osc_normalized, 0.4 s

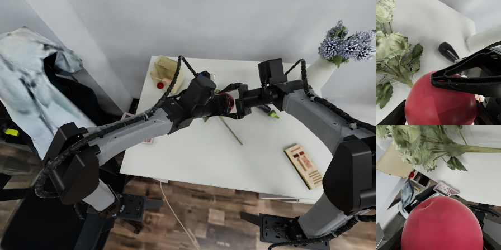R 385 -42 142, 5 84 -55, -84 -26 -47, 78. L 380 -35 145, 53 -55 -65, -9 -80 60, 82. Camera 52 -2 716, 38 12 -92, 13 -99 -7

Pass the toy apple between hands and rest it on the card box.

[-0.006, 0.006, 0.002, 0.008, 0.002, 0.002, -0.56, 0.000, 0.000, 0.000, 0.000, 0.000, 0.000, -0.65]
